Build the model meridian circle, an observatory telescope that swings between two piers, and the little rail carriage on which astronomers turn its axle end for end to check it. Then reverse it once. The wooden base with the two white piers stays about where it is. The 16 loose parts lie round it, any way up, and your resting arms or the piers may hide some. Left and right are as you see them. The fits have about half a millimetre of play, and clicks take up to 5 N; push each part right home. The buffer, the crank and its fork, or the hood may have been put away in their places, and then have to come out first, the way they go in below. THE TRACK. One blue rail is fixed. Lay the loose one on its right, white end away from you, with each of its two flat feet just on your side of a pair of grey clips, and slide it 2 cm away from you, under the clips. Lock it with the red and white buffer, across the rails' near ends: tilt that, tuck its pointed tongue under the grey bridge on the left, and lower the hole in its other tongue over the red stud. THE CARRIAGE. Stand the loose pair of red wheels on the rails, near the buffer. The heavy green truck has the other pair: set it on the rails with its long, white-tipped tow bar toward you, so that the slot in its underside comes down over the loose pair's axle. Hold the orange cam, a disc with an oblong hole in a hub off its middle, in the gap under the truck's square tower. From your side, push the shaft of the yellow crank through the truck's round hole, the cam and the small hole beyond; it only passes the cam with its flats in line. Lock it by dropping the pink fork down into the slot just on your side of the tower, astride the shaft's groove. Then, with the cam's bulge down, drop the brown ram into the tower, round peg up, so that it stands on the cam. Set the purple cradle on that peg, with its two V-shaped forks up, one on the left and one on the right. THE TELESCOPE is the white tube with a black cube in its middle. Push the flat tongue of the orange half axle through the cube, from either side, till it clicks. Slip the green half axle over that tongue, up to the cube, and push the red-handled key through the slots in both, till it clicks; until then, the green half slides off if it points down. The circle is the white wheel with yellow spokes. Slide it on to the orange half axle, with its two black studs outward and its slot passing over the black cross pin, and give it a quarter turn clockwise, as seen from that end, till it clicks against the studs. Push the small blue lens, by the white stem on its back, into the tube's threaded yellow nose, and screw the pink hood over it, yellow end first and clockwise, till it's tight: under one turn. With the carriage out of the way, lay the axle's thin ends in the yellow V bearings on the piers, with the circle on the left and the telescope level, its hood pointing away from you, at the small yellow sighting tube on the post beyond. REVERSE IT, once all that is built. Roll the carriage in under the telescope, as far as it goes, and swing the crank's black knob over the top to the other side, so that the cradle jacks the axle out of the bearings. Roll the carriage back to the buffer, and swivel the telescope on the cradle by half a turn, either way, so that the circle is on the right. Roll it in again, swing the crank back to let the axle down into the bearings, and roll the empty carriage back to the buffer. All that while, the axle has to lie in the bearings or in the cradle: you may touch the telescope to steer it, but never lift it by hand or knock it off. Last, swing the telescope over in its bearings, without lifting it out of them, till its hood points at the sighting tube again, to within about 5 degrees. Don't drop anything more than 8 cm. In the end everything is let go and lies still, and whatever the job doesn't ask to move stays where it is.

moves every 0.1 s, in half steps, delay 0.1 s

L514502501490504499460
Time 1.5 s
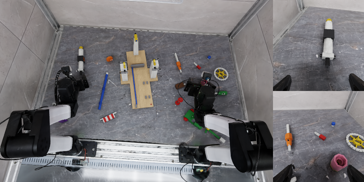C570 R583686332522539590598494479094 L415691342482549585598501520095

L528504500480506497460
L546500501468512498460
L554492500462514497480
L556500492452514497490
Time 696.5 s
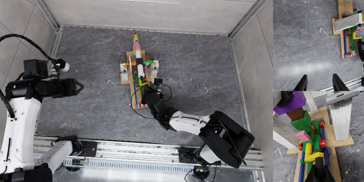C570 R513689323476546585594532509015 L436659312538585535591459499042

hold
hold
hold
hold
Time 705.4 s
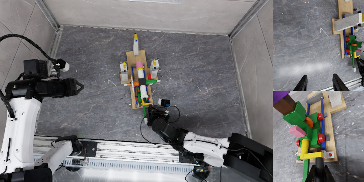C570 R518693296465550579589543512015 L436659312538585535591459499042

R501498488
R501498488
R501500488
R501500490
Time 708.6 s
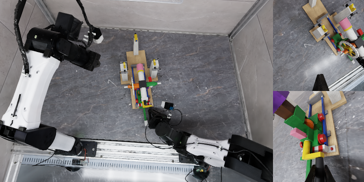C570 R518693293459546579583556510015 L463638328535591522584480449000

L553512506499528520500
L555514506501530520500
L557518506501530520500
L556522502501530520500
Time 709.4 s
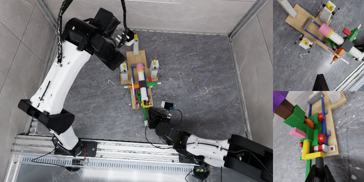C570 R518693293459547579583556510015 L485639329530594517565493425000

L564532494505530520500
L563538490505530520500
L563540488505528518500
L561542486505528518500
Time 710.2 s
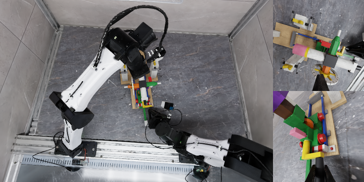C570 R518693293459547579583556510015 L508646322524596514538504408000

L562546474509530517500
L545534487507520514500
L539532489509518511500
L533530490507516512500
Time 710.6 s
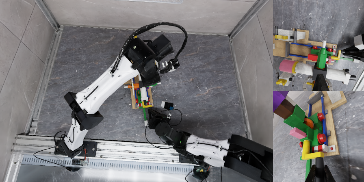C570 R518693293459547579583556510015 L518651317521597514524509403000

L531532488507516512500
L535536488507514512500
L529536486505514512500
L526530492505510510500
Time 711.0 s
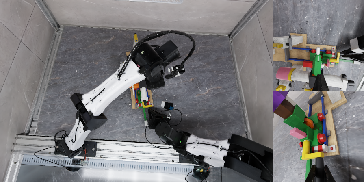C570 R518693293459547579583556510015 L522653314519597515517512402000

L522524498507508508500
L514520501504506506500
L514522499505506508500
L516524497505506508500
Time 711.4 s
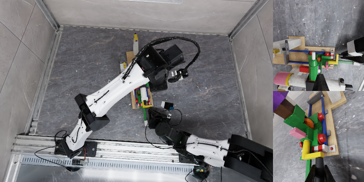C570 R518693293459547579583556510015 L524654312519597516513513402000

L520526495505508508500
L518526495503508508500
L514524499503506508500
L508522503502502506500
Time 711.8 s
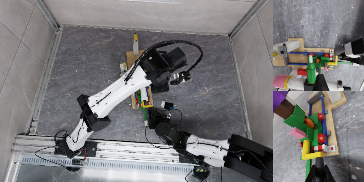C570 R518693293459547578583556510015 L527655311519597516509514401000

L502520502503502508500
L502520502503502508500
L502520500503502508500
L502520500500502506500
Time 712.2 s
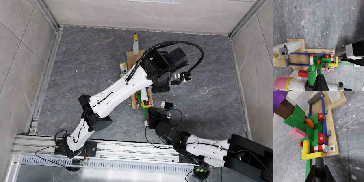C570 R518693293459547578583556510015 L527656311519597517509515402000

L502518500
L500514502
L502508504
hold
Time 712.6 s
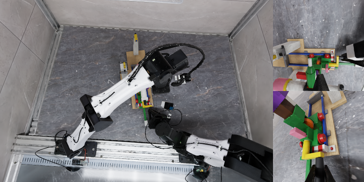C570 R518693293459547578583556510015 L527658311516597517508516402000

hold
hold
L500496500
L500496500
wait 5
L502508502
L502518506502500498500
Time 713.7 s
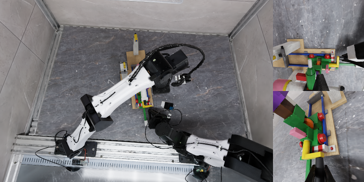C570 R518693293459547578583555510015 L527658311516597517508516402000

L505528508504500496500
L505518508505500492500
L511492513511500485500
L515478517515500481500
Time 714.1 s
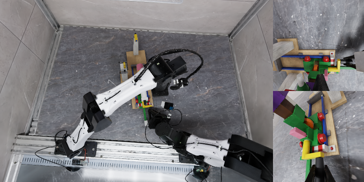C570 R518693293459547578583555510015 L527670311511598513507513401000

L513480515515498481500
L509490515513498485500
L507484518511498487500
L507474520509498487500
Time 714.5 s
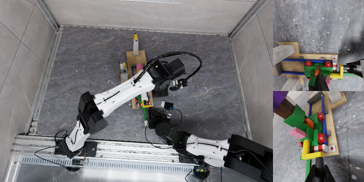C570 R518693293459547578583555510015 L529672312515597516507516401000

L501468518507498489500
L495470518505500492500
L495470520505492490500
L496470524503484488500
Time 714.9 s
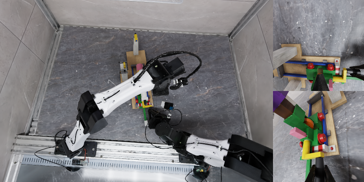C570 R518693293459547578583555510015 L530673314517597518508517402000

L494470530503474484500
L494470534501464482500
L491472539499460480500
L489472539499456480500
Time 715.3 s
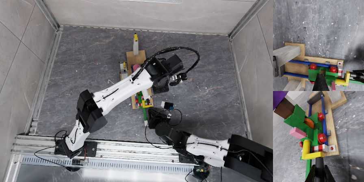C570 R518693293459547578583555510015 L530672318520596520518517403000

L485474537497456480500
L482478535493454482500
L480478533491454483500
L480480529491454483500
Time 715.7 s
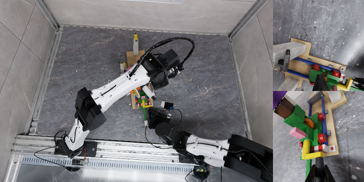C570 R518693293459547578583555510015 L528671325522595523538514409000

L480480527489456483500
L480480525489456485500
L478480524489456485500
L477480522489456485500
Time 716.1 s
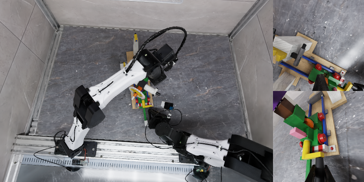C570 R518693293459547578583555510015 L525670330522595524557507418000

L483484513491468487500
L483484511491470489500
L483484509491472489500
L481484509493472488500
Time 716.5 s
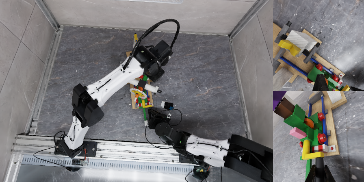C570 R518693293459547578583555510015 L522670333522595524569502428000

L484484505493480490500
L484484503495480490500
L482482503495480490500
L480482503493476490500
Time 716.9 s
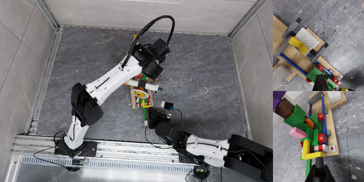C570 R518693293459547578583555510015 L521671335522595523576498435000

L478476504495478490500
L482474499495484490500
L486474495497490492500
L491472493499494492500
